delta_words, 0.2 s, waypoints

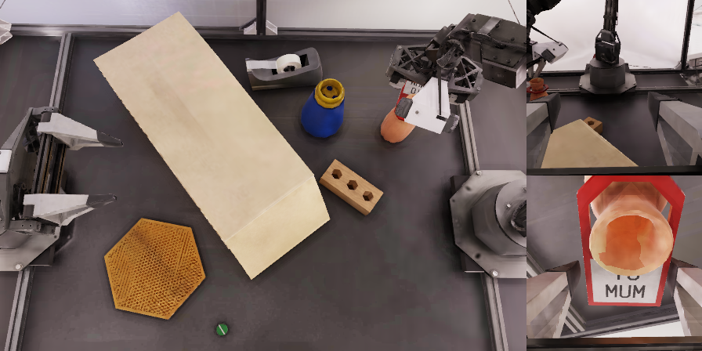R 294 663 384, 7 99 15, -94 2 34, 60. L -180 456 151, 100 -5 -2, -2 1 -100, 61. Camera 773, 1 95 30, 100 -1 0

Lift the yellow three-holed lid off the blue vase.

R left 5 up 27 near 5 ccw 1 open 1
